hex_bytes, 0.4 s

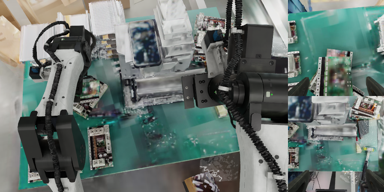R 143 484 240, -10 87 49, 99 1 17, 94. L -257 687 336, -47 88 1, -6 -4 100, 93. Camera 802, 0 91 41, 100 0 0

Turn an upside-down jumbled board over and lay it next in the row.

80080080080080080000279980D8BA84085E840014
